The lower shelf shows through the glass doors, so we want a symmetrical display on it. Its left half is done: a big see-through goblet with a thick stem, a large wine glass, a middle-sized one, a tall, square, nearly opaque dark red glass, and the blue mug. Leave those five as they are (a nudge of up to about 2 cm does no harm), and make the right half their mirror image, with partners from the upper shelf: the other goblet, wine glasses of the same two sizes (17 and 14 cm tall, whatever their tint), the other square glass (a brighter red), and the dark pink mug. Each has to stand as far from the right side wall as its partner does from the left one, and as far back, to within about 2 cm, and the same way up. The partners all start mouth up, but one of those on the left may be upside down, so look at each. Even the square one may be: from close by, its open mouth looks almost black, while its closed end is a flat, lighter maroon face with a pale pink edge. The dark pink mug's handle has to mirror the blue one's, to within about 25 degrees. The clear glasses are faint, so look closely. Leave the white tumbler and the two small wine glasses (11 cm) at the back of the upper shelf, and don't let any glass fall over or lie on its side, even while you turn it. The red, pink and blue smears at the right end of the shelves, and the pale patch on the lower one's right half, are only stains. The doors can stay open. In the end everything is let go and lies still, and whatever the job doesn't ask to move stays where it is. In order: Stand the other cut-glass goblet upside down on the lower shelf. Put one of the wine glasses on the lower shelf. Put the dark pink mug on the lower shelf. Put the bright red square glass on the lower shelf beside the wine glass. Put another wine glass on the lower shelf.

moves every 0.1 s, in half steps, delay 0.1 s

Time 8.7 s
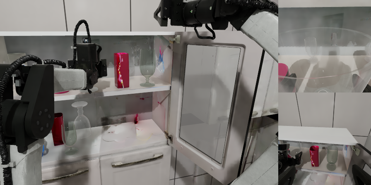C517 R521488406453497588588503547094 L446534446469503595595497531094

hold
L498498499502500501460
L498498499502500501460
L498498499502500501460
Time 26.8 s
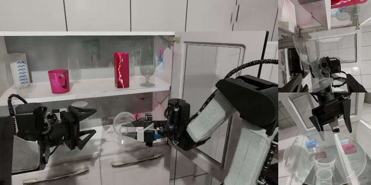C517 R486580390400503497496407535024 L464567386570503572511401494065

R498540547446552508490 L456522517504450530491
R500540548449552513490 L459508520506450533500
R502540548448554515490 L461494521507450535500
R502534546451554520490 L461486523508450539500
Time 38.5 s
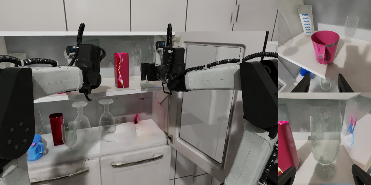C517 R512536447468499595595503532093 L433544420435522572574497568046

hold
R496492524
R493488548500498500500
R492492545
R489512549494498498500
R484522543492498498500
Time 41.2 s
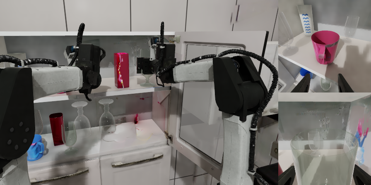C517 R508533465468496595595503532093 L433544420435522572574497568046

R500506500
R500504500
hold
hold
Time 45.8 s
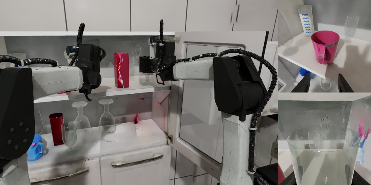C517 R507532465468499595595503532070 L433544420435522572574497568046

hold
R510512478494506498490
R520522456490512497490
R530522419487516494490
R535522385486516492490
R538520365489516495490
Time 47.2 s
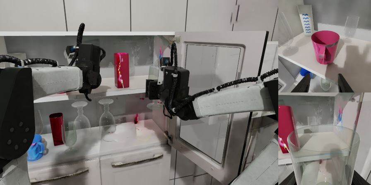C517 R516553428483493598598506518070 L433544420435522572574497568046

R501642502507514504490
R505648514504514499490
R506644522504514499490
R499622549507512498490
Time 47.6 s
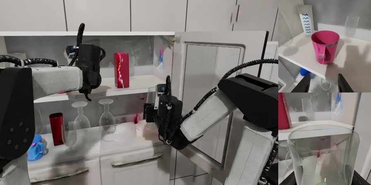C517 R514576432488493599599505513070 L433544420435522572574497568046

R497606574507510496490
R490586599508506494490
R481566615507502496490
R478566620502498492490
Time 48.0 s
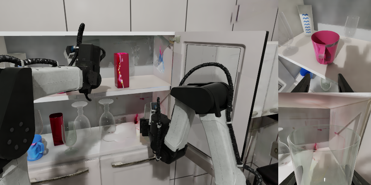C517 R512594448494492599600503507070 L433544420435522572574497568046

R478582620493496488490
R481592623484496483490
R487600627474496483490
R488600629465496482490
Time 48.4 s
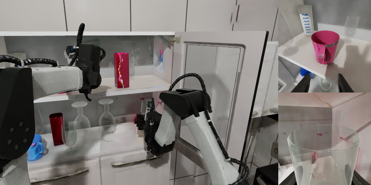C517 R509597470495486599600504506070 L433544420435522572574497568046

R488602629461496483490
R488602621460496487490
R491606611458496489490
R493604587461498490490
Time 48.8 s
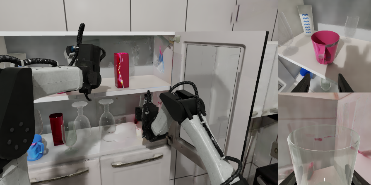C517 R507597491496490599600504505070 L433544420435522572574497568046

R496596567467498491490
R498590537477498494490
R500582515486498498490
R502570501486498496490
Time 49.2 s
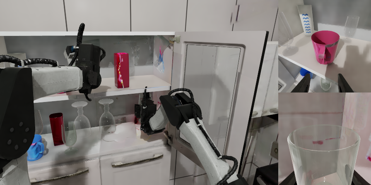C517 R507600500496493600600504504070 L433544420435522572574497568046

R501554496488498497490
R501540496490498497490
R503538497490498497490
R503538497490498497490
R501538496490498497490
R501538496490498497490
R503540497490498497490
R503538497490498497490
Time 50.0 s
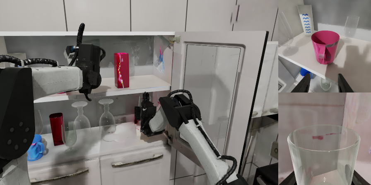C517 R506602500496494600600504504070 L433544420435522572574497568046

R503538497490500497490
R503538497490500497490
R505536497491500495490
R504532499491500495490
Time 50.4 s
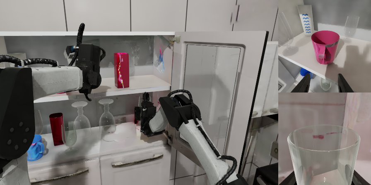C517 R506604499495495600600504505070 L433544420435522572574497568046

R504526499493502496490
R502516501
R500506500
hold
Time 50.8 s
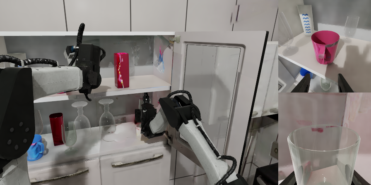C517 R507607499495498600600503505070 L433544420435522572574497568046

hold
R500506500
R498510499
R498512499
R498512499
R498512499
R498512499
R498512499500500500525
R500512500500500500525
R498512499498500499522
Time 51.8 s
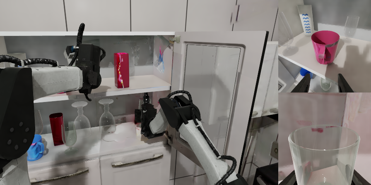C517 R507607499495497600600503505093 L433544420435522572574497568046

R498512499
R498510501
R499508502
R503494472502502501500 L495492509504518501500
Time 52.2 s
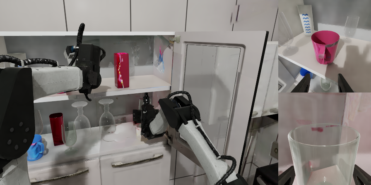C517 R507607499495497600600503505093 L433544420435522572574497568046

R505478443507504504500 L491486516508536502500
R508472403507506504500 L476478535510534503500
R499440380512506508500 L459460553514524502500
R486396366520500510500 L465454559516514500500
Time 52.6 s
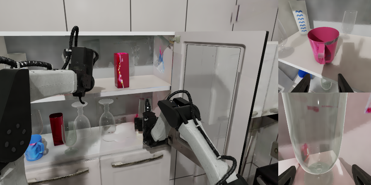C517 R509619487497505600600500503093 L429546422441524577579498561046

R481376364526498511500 L475460562514510502500
R485382363523494508495 L487484542506506502500
R489398364519492505495 L492500521498502501500
R492402367512488501500 L495496511
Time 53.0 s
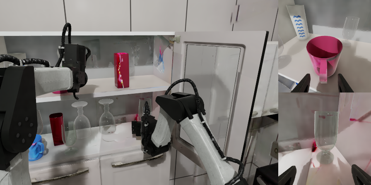C517 R506609465492500600600501508089 L426545427442523578580497560046

R491400373508486500500 L495492511
R488400385502482494500 L497492512
R484408392494480490500 L496492514
R479412403489476487500 L496492514
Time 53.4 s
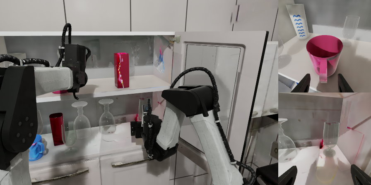C517 R503595446483498599599501517089 L426545427442524578580497560046

R473420408485472486500 L496492514
R467402423487472488500 L495494511
R462390432489472489500 L496500507
R461386444486472490500 L499502504
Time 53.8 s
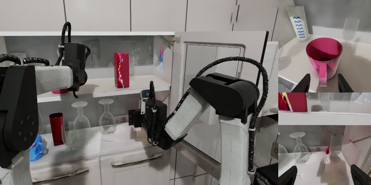C517 R500577436474498596596501526089 L425544428442523578580497560046

R458378456488472492500
R455374473489472493500
R454376486489474495500
R452404516489478495500
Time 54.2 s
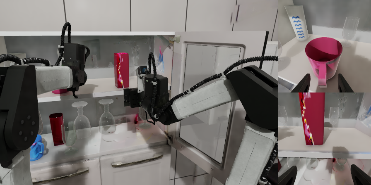C517 R493551432462498593593501538089 L425544428443523579581498559046

R456428540489484495500
R464464548489488495500
R474494551488494492500
R489496524492496498500
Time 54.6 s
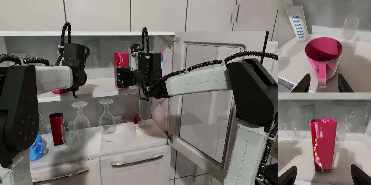C517 R486539440458499591591501542089 L425544428443523579581498559046

R497478503501496504500
R505474491503496505500
R505472491503496505500
R505472491503498505500
R506474491503498505500
R506474491503498505500
R505474491503498505500
R505474491503498505500
R506476491503498505500
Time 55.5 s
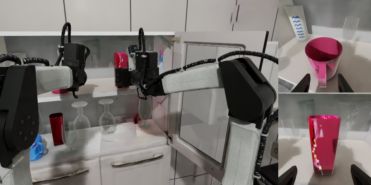C517 R485540442457500590590502543089 L425544428443523579581498559046

R506478491
R506482491
R505488495
R502496499
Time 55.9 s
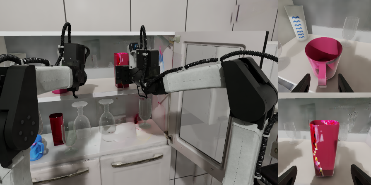C517 R485537441457498590590503543089 L425544428443523579581498559046

hold
R501506502
R501506502
R499504502
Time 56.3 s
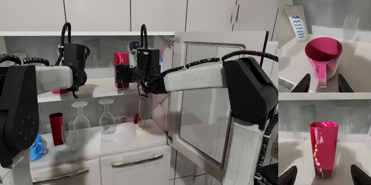C517 R486536440457498590590503543089 L425544429443523579581498559046

hold
hold
hold
L500500500500500500460
L500500500500500500460
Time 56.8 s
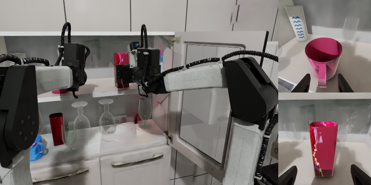C517 R486537441457498590590503543089 L425544429443523579581497559025

L500500500500500500476
L500500500500500500490
L500500500500500500490
L500500500500500500490
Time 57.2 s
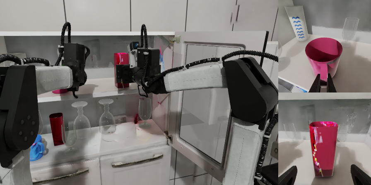C517 R486537441457498590590503543089 L425544429443523579581497559011

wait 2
L498496499494500500490
L499492498489502501490
L499480498496500501490
L499476498502500501490
L499486498
L499492498
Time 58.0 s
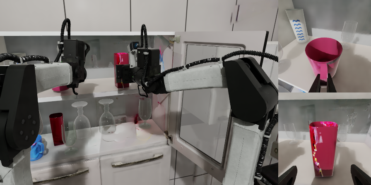C517 R486537441457498590590503543089 L425541429443523579581497559011

L499492498
L499492498
L499492498
L499492498
L499492498
L499496498
hold
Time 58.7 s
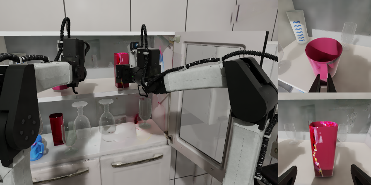C517 R486537441457498590590503543089 L425539429443522579581496559011

L499504498
L499504498
hold
hold
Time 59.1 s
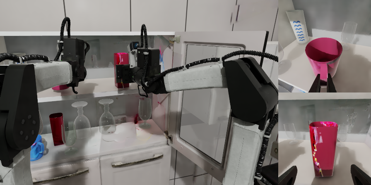C517 R486537441457498590590503543089 L425540429443523579581497559011

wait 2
L520500479498508501490
L542500460496514501490
L564494430496522501490
L580482410499526502490
L596480397504532501490
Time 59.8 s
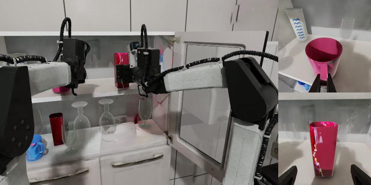C517 R486537441457498590590503543089 L431540421448524582584499554011

L598488396506534502490
L602508405511536499490
L605518418515538498490
L605544439513538497490
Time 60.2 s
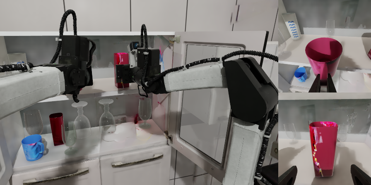C517 R486537441457498590590503543089 L446539405464520591593498537011

L603552457516538496490
L599568477516538494490
L598574491516538494490
L599578508516538494490
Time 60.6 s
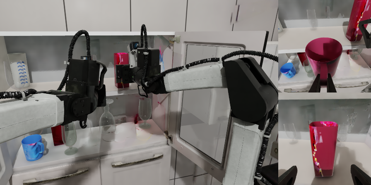C517 R486537441457498590590503543089 L461554400482521596598498519011

L602578521516540494490
L604576536514540493490
L604578543514540495490
L599556556516540494490
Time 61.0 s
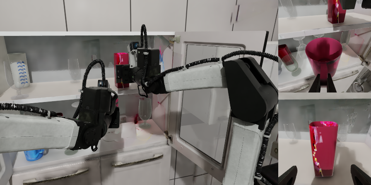C517 R486537441457498590590503543089 L475572405498523597600499502011

L596538567521538491490
L586530579521536491490
L579524590521534491490
L575516597522532489490
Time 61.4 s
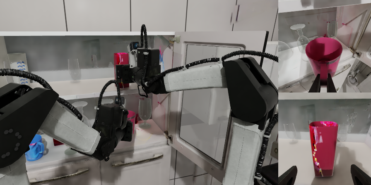C517 R486537441457498590590503543089 L487588416515526595599500485011

L575516599521532491490
L575526597517532492490
L576536595514532493490
L571544596510530494490
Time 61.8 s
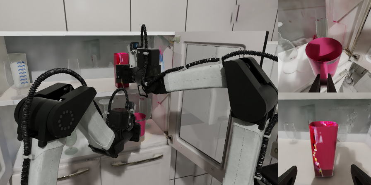C517 R486537441457498590590503543089 L497598433527524593596498472011

L570554595505530497490
L563558589501528498490
L557566582498526499490
L545560562496522501490
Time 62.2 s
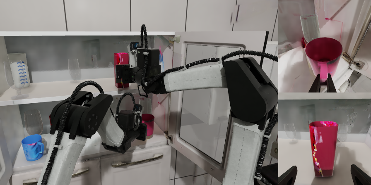C517 R486537441457498590590503543089 L505605449537522590593498463011

L536556545496516501490
L523538523502510499490
L516522510509506496490
L509526498505504497490
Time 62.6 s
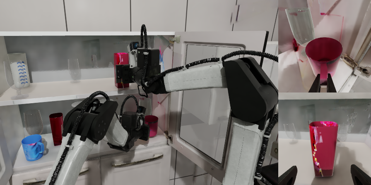C517 R486537441457498590590503543089 L509613457542523588590497457011

L508526494500504500490
L508514494
L507510496
L507510496
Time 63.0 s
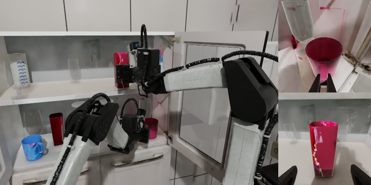C517 R486537441457498590590503543089 L509615456542524587590498457011

L507510496
L507510496
L507510496
L507510496
L505508497
L505502497
L503502497
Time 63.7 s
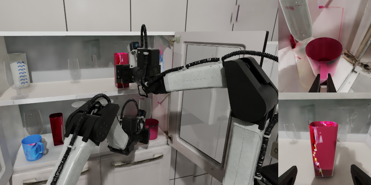C517 R486537441457498590590503543089 L510616456543523587590497456011

L503502497
hold
L501506498
L501510498
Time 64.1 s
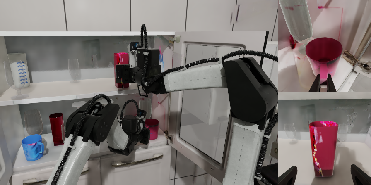C517 R486537441457498590590503543089 L510616456544523587590497456011

L499512498
L499512498
L499512498
L499512498
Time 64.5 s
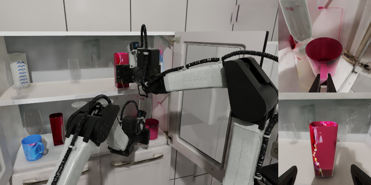C517 R486537441457498590590503543089 L510616456544522587590498456011

L499512498496500499536
L499512498496498501536
L499512498496498501526
L499512498
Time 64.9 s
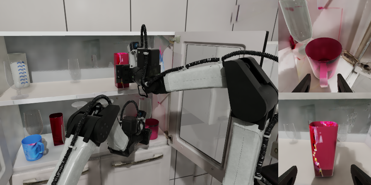C517 R486537441457498590590503543089 L510616456544521587590498456045

L496512499
L496512499
L496510499
R489502524498498499500 L484496475501500498500
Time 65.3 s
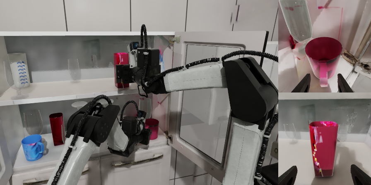C517 R486537441457498590590503543089 L510616456544522587590498456046

R477504548 L471484453505500497500
R469506568 L455472422507500498500
R469512577 L449424414516498494500
R474510566 L426368420525488490500
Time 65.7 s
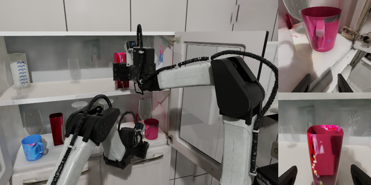C517 R481537450457497590590503543089 L504631441542535584590496456046

R479506554 L412346429530476489500
R488502528499500498500 L400350432527468491540
R497502512 L394366432521464491540
R501506502 L390388433512460493522
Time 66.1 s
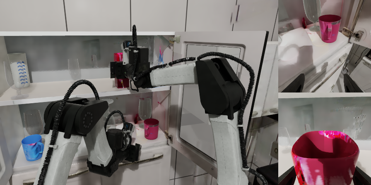C517 R478536457457496590590503543089 L490617426534530589594498465085

R502506501 L383406433503456495500
R502506501 L382408439503454497500
R502506501 L380414439501452498500
R502506501 L379418441498450499500
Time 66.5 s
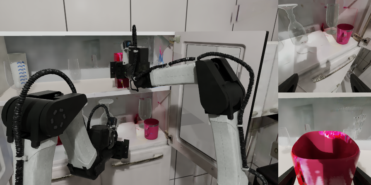C517 R478536457457497590590503543089 L476605416519528594598498481087

R502506501 L380422439498448501500
L379420442498448501500
L378422444498448501500
L377410448500448500500
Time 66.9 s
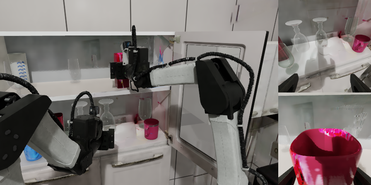C517 R478537457457498590590503543089 L458588408494523597600499506087

L378398453502448499500
L381392458504448499500
L380382459506448500500
L380388459506450500500
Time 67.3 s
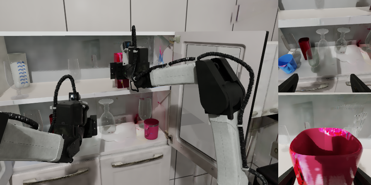C517 R478537457457498590590503543089 L440573403471520594595499530087

L380392459506452500500
L380402470504454499500
L379408480502456501500
L379408494504458501500
